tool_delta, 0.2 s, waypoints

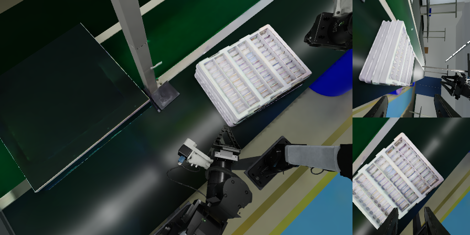R 371 433 336, 7 90 44, 99 0 -16, 38. L 132 531 94, 19 26 95, 6 -97 25, 64. Camera 733, 0 96 26, 100 0 0

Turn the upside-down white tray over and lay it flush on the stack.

R502500498500501500501 L500500500500500500501
